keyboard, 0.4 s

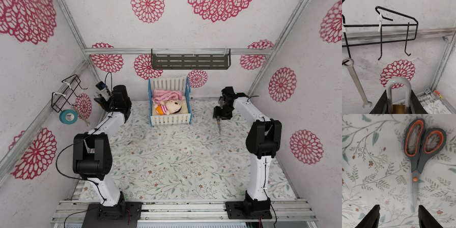R 303 713 557, -10 96 26, 99 13 -8, 56. L -399 503 533, -93 5 36, 36 0 93, 28. Camera 804, -1 77 64, 100 1 0

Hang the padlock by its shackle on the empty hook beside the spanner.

R> d11 f2 w1 k2 l3 x1 L> a17 r1 w1 q4 j1 x28
